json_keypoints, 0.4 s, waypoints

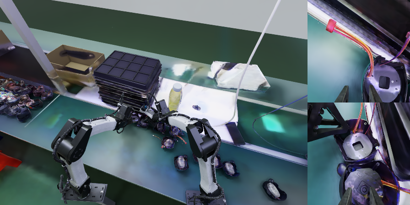R 418 32 50, 25 69 -68, 93 -36 -2, 24. L 423 168 37, 63 4 -78, 28 -94 18, 29. Camera -100 -23 844, 65 1 -76, 5 -100 3
{"right": {"points": [387.6, -50.9, 131.6, 397.2, 39.6, 50.3, 438.5, 23.8, 49.7]}, "left": {"points": [348.4, 163.5, 130.1, 430.2, 145.3, 40.8, 416.7, 191.2, 32.3]}}

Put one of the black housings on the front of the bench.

{"right": {"points": [391.4, -48.6, 126.1, 402.6, 42.7, 45.9, 443.8, 26.9, 45.8]}, "left": {"points": [356.4, 160.8, 132.9, 439.9, 143.2, 45.3, 426.4, 188.3, 36.4]}}
